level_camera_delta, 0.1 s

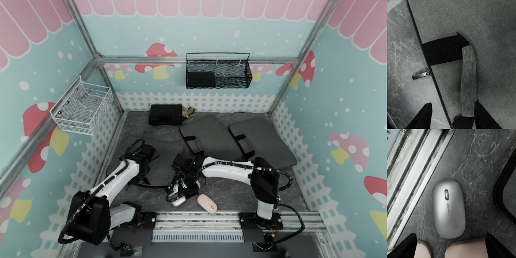R -32 810 258, -30 94 -18, -49 2 87, 76. L -279 815 334, -37 91 16, 55 8 83, 48. Camera 896, 2 78 63, 100 -2 0

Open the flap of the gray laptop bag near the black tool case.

R506505503502502498501 L505489521510498499501
